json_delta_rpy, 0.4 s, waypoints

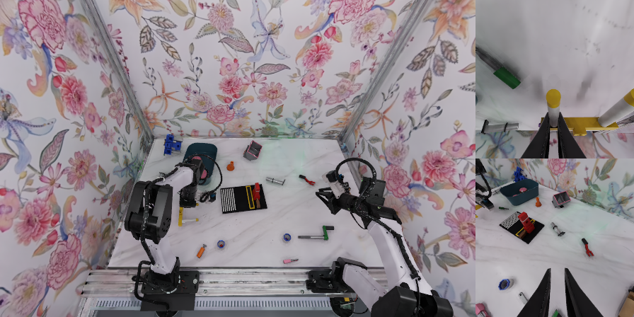R 272 -259 187, 65 51 -57, 62 -78 0, 20. L 291 290 48, -4 27 -96, -99 -10 1, 12. Camera -124 71 882, 63 -1 -77, 0 -100 1

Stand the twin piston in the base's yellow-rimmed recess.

{"right": {"position": {"x": 40.2, "y": 33.4, "z": -48.9}, "rotation": {"roll": -17.1, "pitch": -8.4, "yaw": 12.1}}, "left": {"position": {"x": -14.8, "y": -69.5, "z": 50.7}, "rotation": {"roll": -23.6, "pitch": -3.7, "yaw": 1.9}, "grip": 0.00}}
